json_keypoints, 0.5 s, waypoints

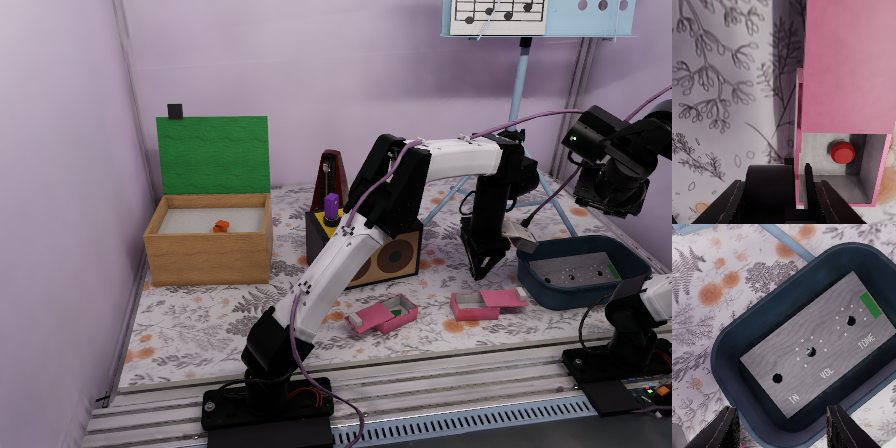R 166 -292 234, 61 -26 -75, -54 -83 -15, 33. L 213 -116 82, 2 -1 -100, -100 7 -2, 24. Camera -568 289 688, 84 -13 -52, -15 -99 1
{"right": {"points": [93.3, -260.7, 324.1, 180.7, -269.6, 238.1, 152.0, -313.8, 230.1]}, "left": {"points": [210.5, -114.5, 202.1, 190.7, -114.6, 81.7, 235.1, -117.6, 82.6]}}

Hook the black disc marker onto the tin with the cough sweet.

{"right": {"points": [93.2, -260.2, 323.9, 180.6, -268.7, 237.8, 151.6, -313.2, 229.6]}, "left": {"points": [214.7, -105.2, 182.1, 201.2, -107.5, 61.7, 235.0, -110.0, 62.7]}}
